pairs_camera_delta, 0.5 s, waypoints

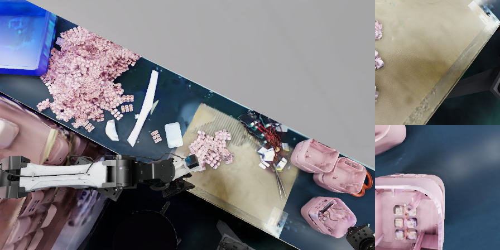R 500 326 784, 16 -1 99, 62 78 -9, 27. L 6 176 824, 73 26 63, 21 79 -57, 36. Camera 1014, 0 -21 -98

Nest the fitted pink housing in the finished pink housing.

R: position x=-36 y=-3 z=-50 rotation rx=+0.0 ry=-1.0 rz=+0.1 grip=+1 | L: position x=+0 y=+0 z=+0 rotation rx=+0.0 ry=+0.1 rz=+0.0 grip=-1
